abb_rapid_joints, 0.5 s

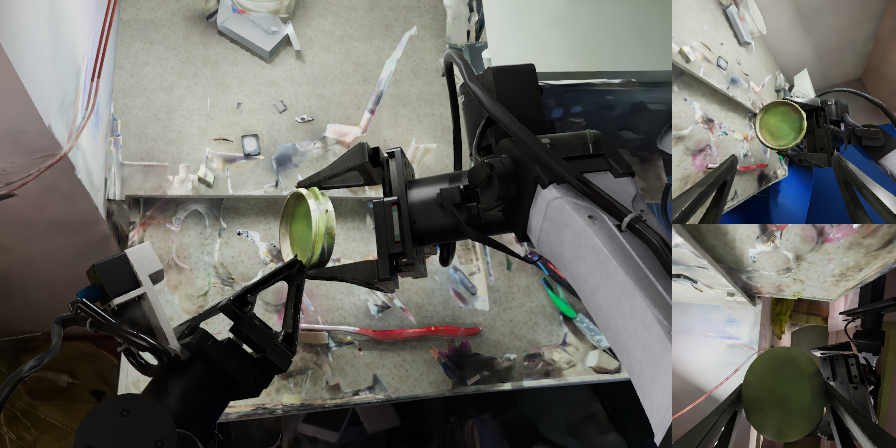R joints 6 107 76 -49 -67 97, 347 -35 161, -3 92 -38, -100 -6 -7, 75. L joints -41 68 20 36 -7 -70, 290 7 173, 82 -54 -20, -4 -40 91, 92. Camera 147 3 718, 34 -10 -93, -3 -100 9
T_ROB_R: MoveAbsJ [6.4,107.0,76.3,-48.9,-66.6,97.4], vmax, fine, tool0;
T_ROB_R: g_MoveTo 74.7;
T_ROB_L: MoveAbsJ [-40.6,67.7,19.9,35.7,-6.9,-70.3], vmax, fine, tool0;
T_ROB_L: g_MoveTo 91.8;

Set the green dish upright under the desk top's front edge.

T_ROB_R: MoveAbsJ [6.4,107.0,75.8,-48.8,-66.6,97.4], vmax, fine, tool0;
T_ROB_R: g_MoveTo 70.8;
T_ROB_L: MoveAbsJ [-40.1,70.7,21.0,37.9,-6.5,-70.2], vmax, fine, tool0;
